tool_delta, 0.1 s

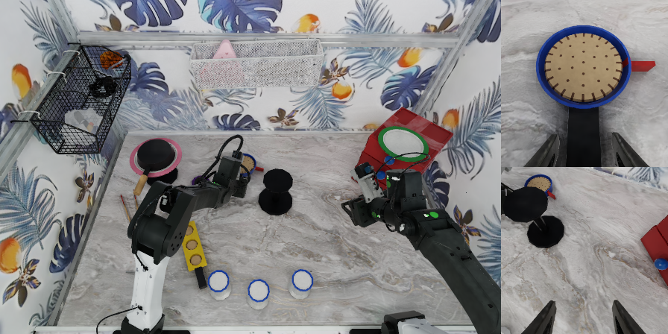R 284 687 427, -30 71 64, 91 0 42, 55. L -43 855 615, 20 70 68, 96 -1 -27, 53. Camera 874, 0 78 62, 100 -1 0

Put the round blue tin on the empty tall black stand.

R500500500500500500501 L502499501500500501499
